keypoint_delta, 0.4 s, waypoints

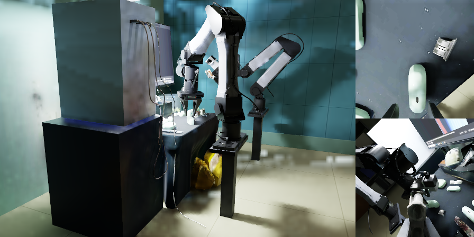R 171 74 1388, -70 1 -72, -54 66 53, 15. L 52 221 1167, -3 100 7, 98 2 22, 34. Camera 270, 0 21 98, 100 0 0

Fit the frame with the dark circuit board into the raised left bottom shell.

R500500500498503502502497498 L499515512510499490502500486
